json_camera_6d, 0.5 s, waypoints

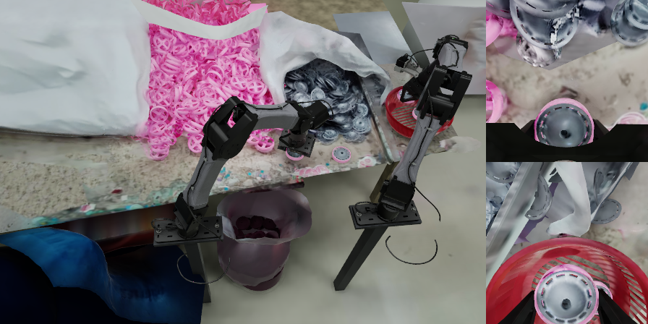R 595 -244 1360, -24 38 90, 73 -54 42, 64. L 179 -40 1286, 9 34 94, 94 27 -19, 64. Camera 1064, 0 -58 -81
{"right": {"position": [0.595, -0.244, 1.360], "rotation": [-0.640, -0.754, 0.150, 0.732, -0.538, 0.419], "gripper": 0.064}, "left": {"position": [0.179, -0.040, 1.286], "rotation": [0.317, -0.901, 0.298, 0.944, 0.269, -0.190], "gripper": 0.064}}

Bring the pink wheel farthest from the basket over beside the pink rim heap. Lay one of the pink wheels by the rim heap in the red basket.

{"right": {"position": [0.595, -0.246, 1.359], "rotation": [-0.642, -0.755, 0.136, 0.728, -0.543, 0.419], "gripper": 0.053}, "left": {"position": [0.182, -0.048, 1.285], "rotation": [0.301, -0.916, 0.266, 0.950, 0.263, -0.169], "gripper": 0.053}}
